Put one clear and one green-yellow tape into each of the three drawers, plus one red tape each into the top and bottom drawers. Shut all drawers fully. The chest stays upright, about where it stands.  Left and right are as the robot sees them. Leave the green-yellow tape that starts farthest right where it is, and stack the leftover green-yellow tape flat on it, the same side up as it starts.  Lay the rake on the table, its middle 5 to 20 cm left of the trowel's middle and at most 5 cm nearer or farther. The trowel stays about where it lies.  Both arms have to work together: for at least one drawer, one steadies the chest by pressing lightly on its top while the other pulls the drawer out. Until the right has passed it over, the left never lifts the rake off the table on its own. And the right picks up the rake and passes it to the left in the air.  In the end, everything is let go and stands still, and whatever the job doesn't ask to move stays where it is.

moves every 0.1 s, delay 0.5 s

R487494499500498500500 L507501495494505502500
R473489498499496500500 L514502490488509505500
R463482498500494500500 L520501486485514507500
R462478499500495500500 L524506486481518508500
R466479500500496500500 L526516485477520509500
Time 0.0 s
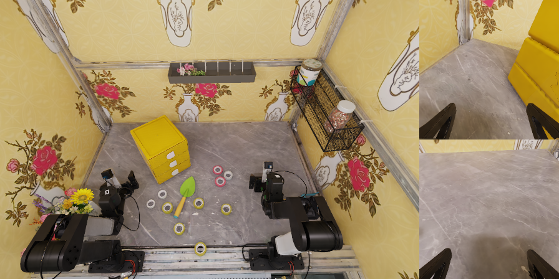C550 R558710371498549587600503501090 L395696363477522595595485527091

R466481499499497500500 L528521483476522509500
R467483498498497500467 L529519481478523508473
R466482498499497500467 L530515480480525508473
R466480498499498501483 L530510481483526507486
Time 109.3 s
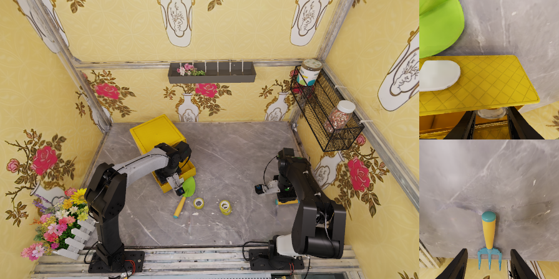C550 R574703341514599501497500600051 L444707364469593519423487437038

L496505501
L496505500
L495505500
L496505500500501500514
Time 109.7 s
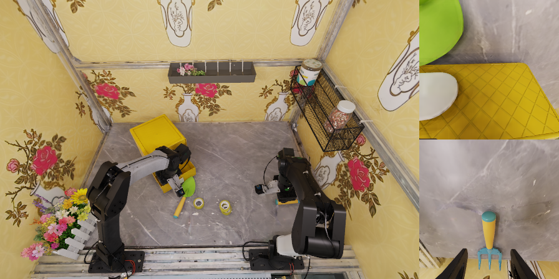C550 R574703341514599501497500600051 L444711366469593520423488437038

L498503500500500500509
L499501500500500499505
hold
L501494499
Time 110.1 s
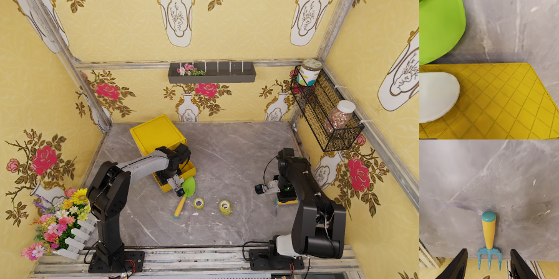C550 R574703341514599501497500600051 L444712366470593520423489438038

L502488498
L504478497
L506469495
L509454494
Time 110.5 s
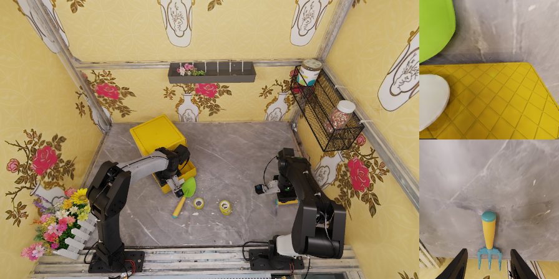C550 R574703341514599501497500600051 L443713366469593520422488438048

L510445491
L518446484500500495500
L525454476497501492500
L531471469494501491525
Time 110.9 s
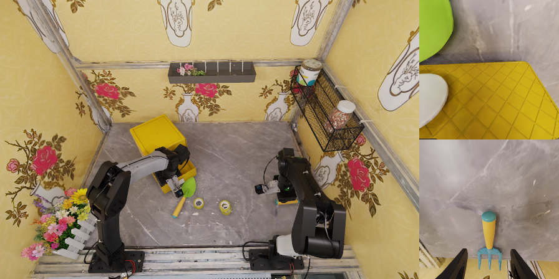C550 R574703341514599501497500600051 L443712366469593519422487439048

L534483466492501490525
L537492465492501489514
L539496466492501489500
L540499468493500489500
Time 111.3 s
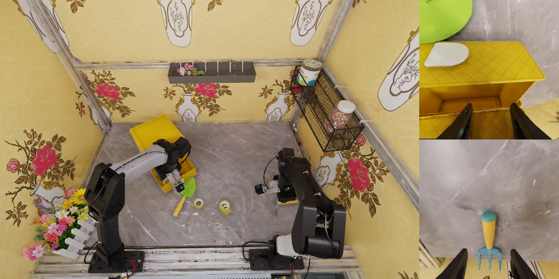C550 R574703341514599501497500600051 L446700366471593521422489439048

L540501470493500489500
L541504471492500489500
L541507471492500490500
L532506479494499492500
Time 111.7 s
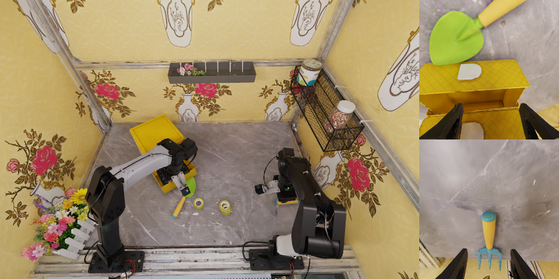C550 R574703341514599501497500600051 L456697358478596516419491442072

L531506481494499492500
L529505483495499492500
L529505483495499493500
L525504486496500494500
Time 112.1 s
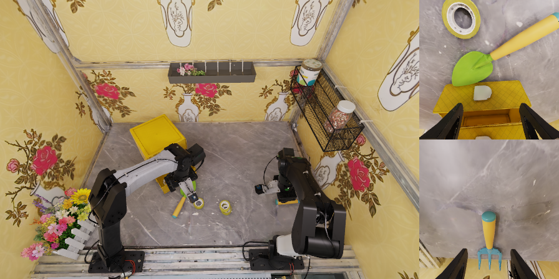C550 R574703341514599501497500600051 L465698351485598511417494445072

L523503487496499494500
L521501489497499494500
L521501489497499494500
L520501488497500495500
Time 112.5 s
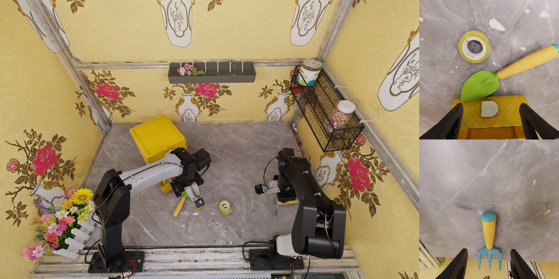C550 R574703341514599501497500600051 L473701346491599506416496446072

L519502489496500496500
L518502489496499496500
L518501489497499496500
L517500490497499495500
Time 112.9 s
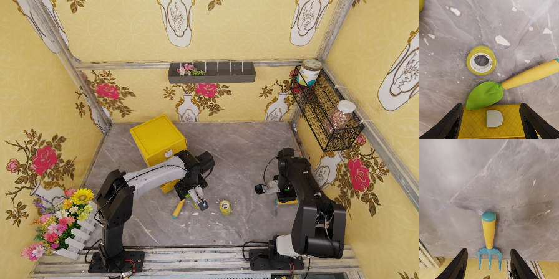C550 R574703341514599501497500600051 L477703343494600504415497447072

L515498491497499496500
L512498493498499496500
L510498494498499497500
L510498494498499497500
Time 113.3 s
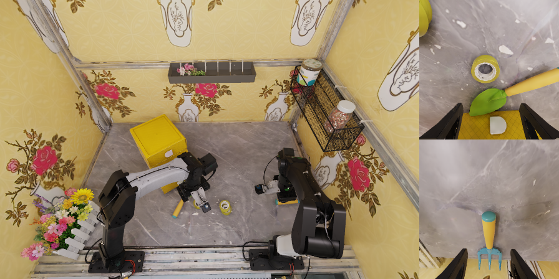C550 R574703341514599501497500600051 L480704341496600502415498447072

L509498493498499498500
L508498494
L505499496
L502500498
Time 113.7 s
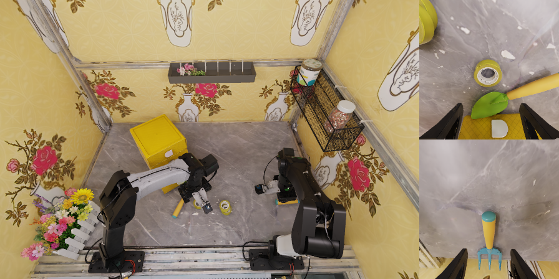C550 R574703341514599501497500600051 L481704341497600502415499447072

hold
hold
L498500500
L498499500
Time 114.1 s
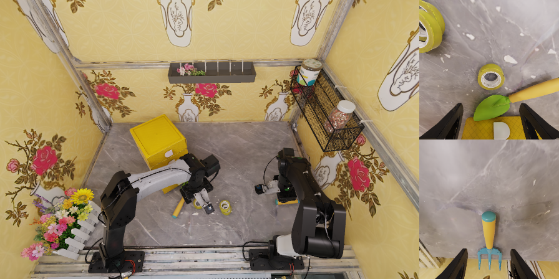C550 R574703341514599501497500600051 L483704339499600501415500447072

hold
hold
hold
hold
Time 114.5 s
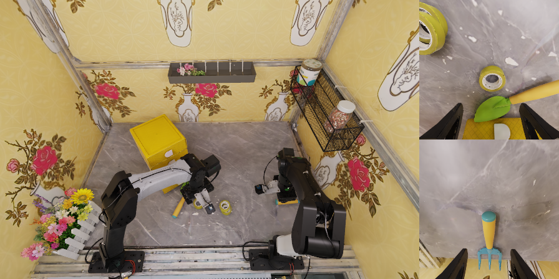C550 R574703341514599501497500600051 L484704339500600500416500446072

L500512501
L500524501
L500535501
L500542501
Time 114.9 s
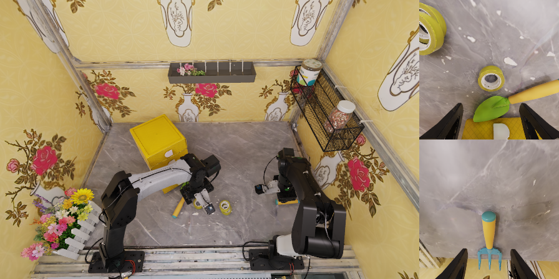C550 R574703341514599501497500600051 L484704339499600500416499446072

L503538503
L504532504501501497500
L505520504502501497500
L504511503502501497500
L503506502
L500505501
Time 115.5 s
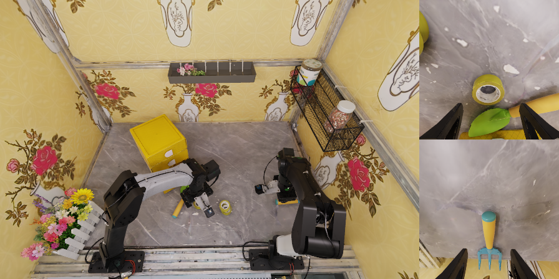C550 R574703341514599501497500600051 L483713338497600498416497446072

L499505499
L498505499
L499503499500501500490
L499502500500501500490
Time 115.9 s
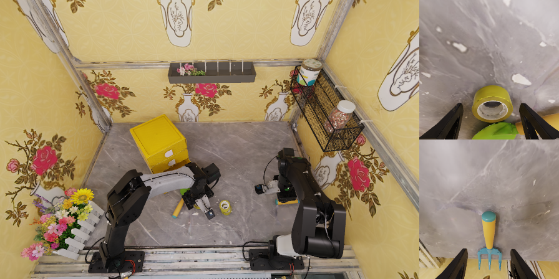C550 R574703341514599501497500600051 L484718339499600500416499446072

L500500500500501500475
L500500500500500500481
L500500499499500500490
hold
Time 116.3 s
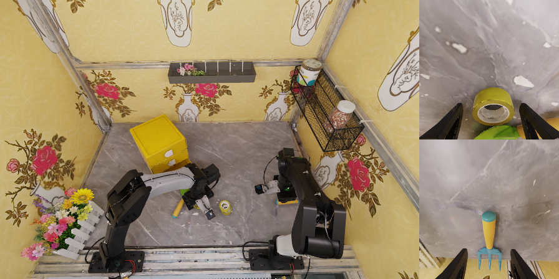C550 R574703341514599501497500600051 L484719339500600500416500446070

L500493499
L499486499
R501511500 L499473499500500500506
R502522500 L501460500
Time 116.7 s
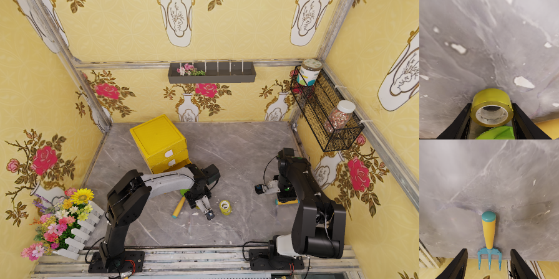C550 R574703341514599501497500600051 L484720339500600500415500447048

R502531499 L497452511504500499500
R502533498 L491449520508500500500
R503526502 L487454523509500500500
R504524504 L481460529510499501500
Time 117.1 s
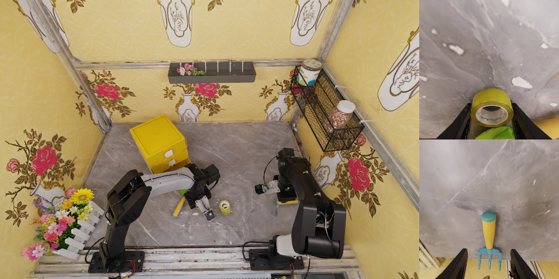C550 R574703341514599501497500600051 L484719338499600499415499447048

R504524504 L479465533511499502500
R503524501 L478466537512500502500
R503522501 L479465540513500502500
R503515501 L480465541513500502500
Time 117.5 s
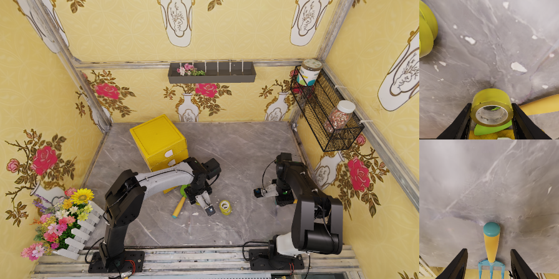C550 R574710340513599499497502600051 L484710341500600501415500448048

R502510501 L480466541514500502500
R502506500 L479469541513501502500
R501505498 L478473541513501502500
R501505496 L478478542514501502500
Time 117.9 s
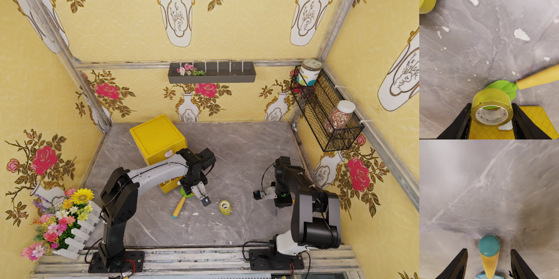C550 R574716341514599499497501600051 L480704349498600506415502447048

R501505495 L478483544514500502500
R501505495499499500488 L486485533512500501500
R500503497499500500488 L493486523510500500500
R500501499500500500469 L499487514508501500500
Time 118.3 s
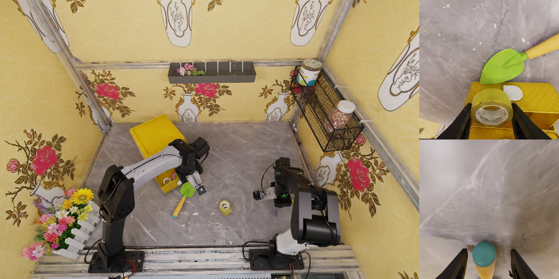C550 R575719342514599501497499600051 L475698360498599516416506447048

R500500501500500500474 L500488510506500500500
R500500501500500500487 L499489508505500500500
R500500501500500500490 L499489508505499500500
R500500501500500500490 L500489507505499500500
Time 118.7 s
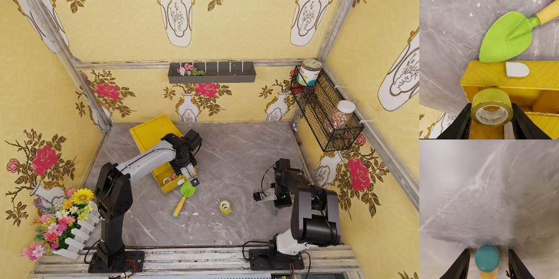C550 R575720341514599501497500600042 L467696371496597523415509447048

R500500501500500500490 L501490506504499499500
R500493501 L500492504503500499500
R500486500 L500494502
R499473500 L500496500
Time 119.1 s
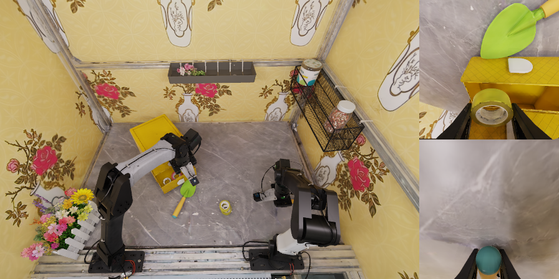C550 R575720341514599501497500600024 L467696372496597525415510448048

R499460501 L500496500
R492451504504507502490 L500496499
R484450503506515504490 L500498499
R484465497503514504490
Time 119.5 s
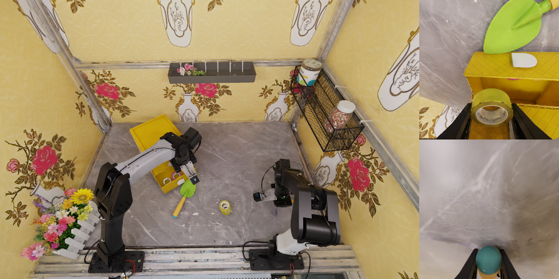C550 R575720341514599500497500600024 L467694374496596528415511448048

R477470496503517505490
R472469498503520506490 L500502499
R475471501504518506490 L500502499
R473467505506520506490 L500502499
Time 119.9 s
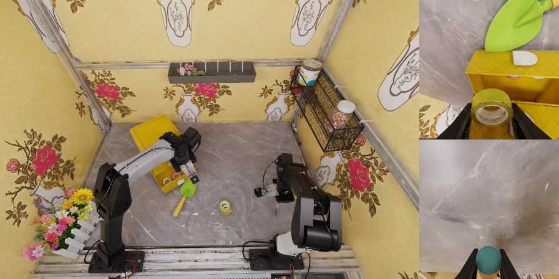C550 R575710343514599503499497600024 L467693374496596529415512449048

R471466503506523507490 L500502499
R474471502505519506490 L499502499
R472468503505521507490 L500502499
R470466503505523508490 L499502500
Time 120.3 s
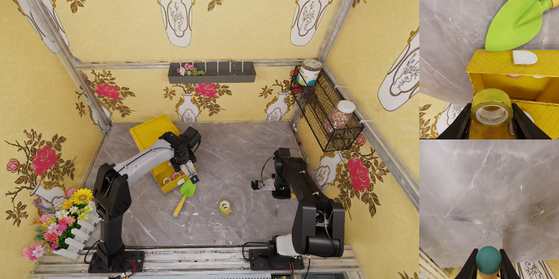C550 R570704343511599503511496599024 L467693374496596529415513449048

R473470503504520507490
R471469503504521508490
R470469502503523508490
R473473501503520507490
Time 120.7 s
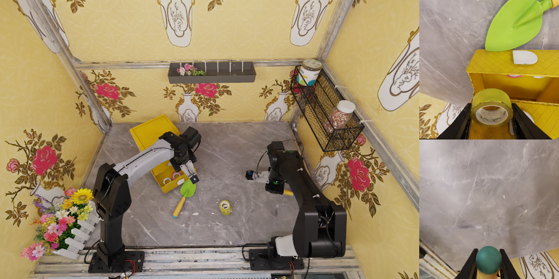C550 R562695345507599507530491595024 L467693374496596529415513449048

R473473503503520508490
R475476501502520508490
R474475502502519508490
R480481501502515507490
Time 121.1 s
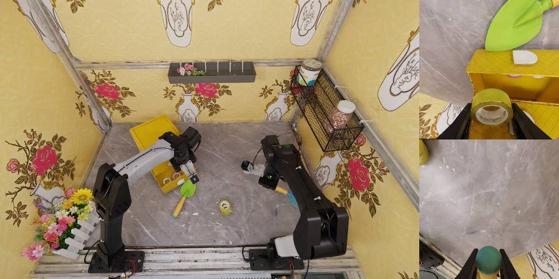C550 R554686348504599511547489588024 L467693374497596529415513449048

R484483500501513506490
R485485500500512505490
R484483502501510505490
R485484502502509505490
